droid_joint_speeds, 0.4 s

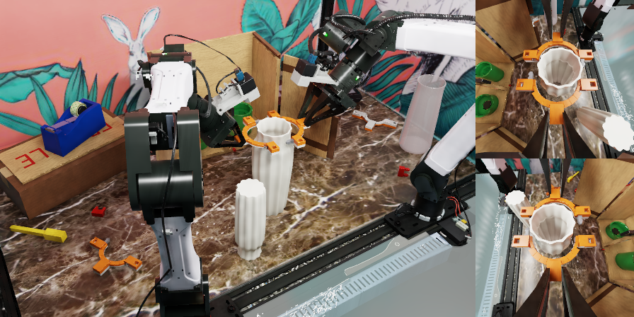R joints 26 70 64 -58 -37 -50, 200 -94 216, 6 71 -70, 100 -10 -1, 19. L joints -27 81 75 -64 40 61, 217 71 215, -6 -69 -72, -100 8 1, 19. Camera -474 480 797, 67 -40 -62, -51 -86 0

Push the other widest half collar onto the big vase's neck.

[0.06, 0.02, 0.00, 0.05, 0.01, 0.04, 0.92, -0.05, 0.01, 0.00, 0.01, -0.01, -0.03, 0.93]
